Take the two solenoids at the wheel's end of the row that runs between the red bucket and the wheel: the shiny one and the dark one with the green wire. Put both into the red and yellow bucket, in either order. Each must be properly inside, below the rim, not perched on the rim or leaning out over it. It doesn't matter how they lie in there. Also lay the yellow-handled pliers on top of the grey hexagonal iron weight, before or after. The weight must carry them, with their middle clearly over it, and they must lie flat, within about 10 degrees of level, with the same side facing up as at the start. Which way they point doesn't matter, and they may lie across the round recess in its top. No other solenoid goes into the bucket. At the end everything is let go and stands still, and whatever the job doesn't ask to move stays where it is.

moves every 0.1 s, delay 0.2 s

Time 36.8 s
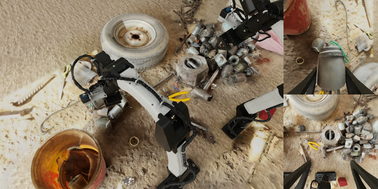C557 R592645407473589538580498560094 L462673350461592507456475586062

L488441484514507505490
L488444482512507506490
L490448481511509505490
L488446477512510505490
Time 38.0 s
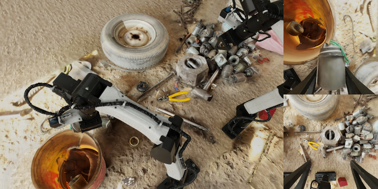C557 R592645407473589538580498560094 L453658319471595508461480590062

L480465480504506514490
L479464479504506515490
L478464478503507516490
L475466472502507517490
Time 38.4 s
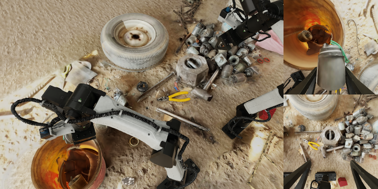C557 R592645407473589538580498560094 L449657308470595505464484592062

L477466479503506517490
L476475482503506516490
L475484484502508517490
L472493481501508517490
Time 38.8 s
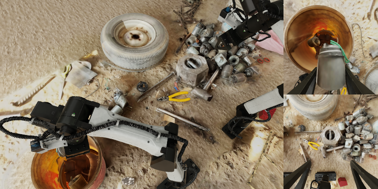C557 R592645407473589538580498560094 L447656297469595501466488593062

L473500486503506517490
L472499494505505518490
L472499504506505519490
L472485509506505521490
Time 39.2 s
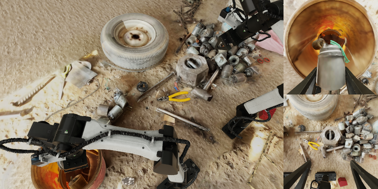C557 R592645407473589538580498560094 L446668288476597498469494595062

L472487510507503521490
L472491510507503520490
L473497510507502519490
L473492510507502518490
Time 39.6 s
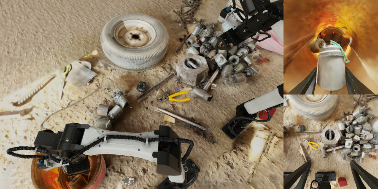C557 R592645407473589538580498560094 L446679288477597498472496596062

L471488510507502518490
L469483510507502519490
L469483510507502519490
L471484510507502517490
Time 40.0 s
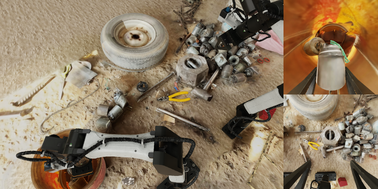C557 R592645407473589538580498560094 L446688288479598498473496596062

L472481510507501516490
L472479510507501516490
L472480510507501516490
L473482510507501515490
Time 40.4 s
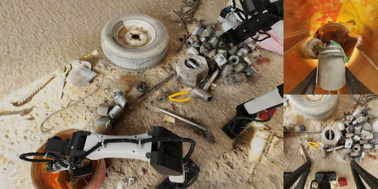C557 R592645407473589538580498560094 L446692288478598498473496596062

L474484509507501514490
L475487509507501514490
L475487509507502513490
L476486510507502512490
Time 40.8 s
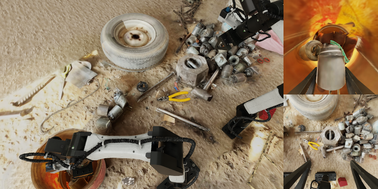C557 R592645407473589538580498560094 L445693288476597498473495596062

L477486510506502511490
L477486510507502511490
L477486510507502511490
L477486510507502511490
L478486509506501511490
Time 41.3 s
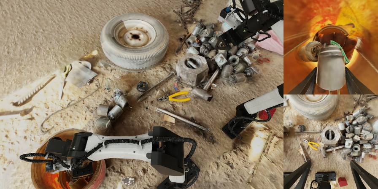C557 R592645407473589538580498560094 L445693288475597498473495596062

L480486508505501510490
L484488505503500508490
L488489503502500506490
L492491501501500505490
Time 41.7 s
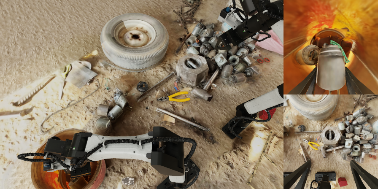C557 R592645407473589538580498560094 L441692289470595502475490596062

L494491501501500503490
L495492500
L497492500
L498494499
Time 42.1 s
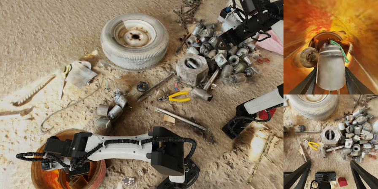C557 R592645407473589538580498560094 L440692290467594503475488596062

L500497499
hold
hold
hold
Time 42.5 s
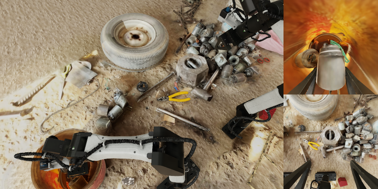C557 R592645407473589538580498560094 L439690290466594503475487596062

hold
L501499500500500500519
L501499500500500500519
L502500500500500500516
L511512499499500495500
L515522499499500491500
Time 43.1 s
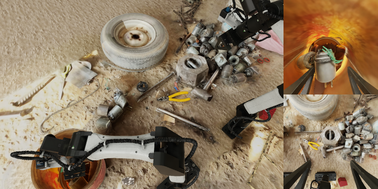C557 R592645407473589538580498560094 L436687290461592504476486596080

L514524499499500490500
L515502499499500490500
L514477499499500491500
L511455499499500493500
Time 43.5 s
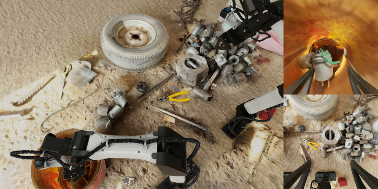C557 R592645407473589538580498560094 L436685290459591504476485596080

L507443500500500495500
L512448499499500492500
L516456499499500488500
L518480499499500486500
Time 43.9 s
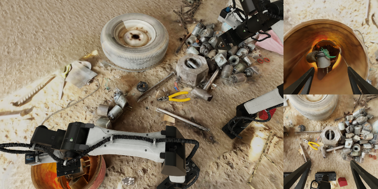C557 R592645407473589538580498560094 L435666290456590504477484596080

L518501499499500486500
L518518499499500486500
L511518499499500489500
L506514500500500492500
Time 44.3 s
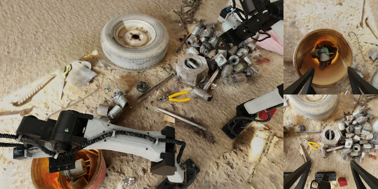C557 R592645407473589538580498560094 L437654290459591504476485596080

L503513500500500493500
L501511500500500495500
L500505500
hold
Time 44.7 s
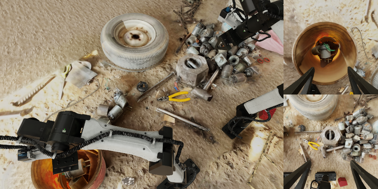C557 R592645407473589538580498560094 L440658290465594504475487596080

L500497500
L500497500
L499497501
L499497500
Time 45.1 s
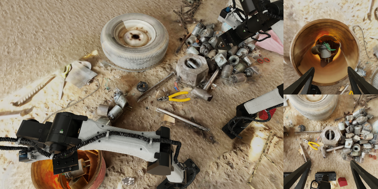C557 R592645407473589538580498560094 L440659290467594504475488596080

L499497500
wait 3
R496503501499498499500
R483514503497491496500
R464529505495482492500
R443548504492471488500
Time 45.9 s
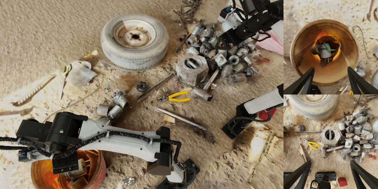C557 R592645407473589538580498560094 L440659290467594504475487596080

R429565499491463484500
R422577489492457481500
R421583476494454480500
R427584464495453480500
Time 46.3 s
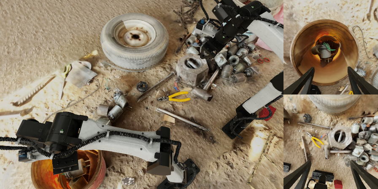C557 R577657406474594522563499578094 L440659290467594504475487596080

R438581457496454482500
R453574455497459483500
R469561461499466486500
R483543473500476490500
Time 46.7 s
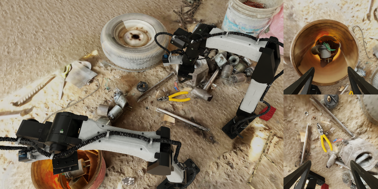C557 R552683394489599503517499599094 L440659290467594504475487596080

R495524488501486494500
R502512498501493496500
R505508500501496496500
R506508500500497496500
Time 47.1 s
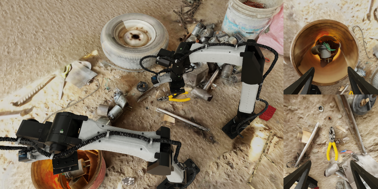C557 R542698383497600499488500599094 L440659290467594504475487596080

R507508499500498495500
R507508499499498495500
R507508499499499496500
R507507499499499496500
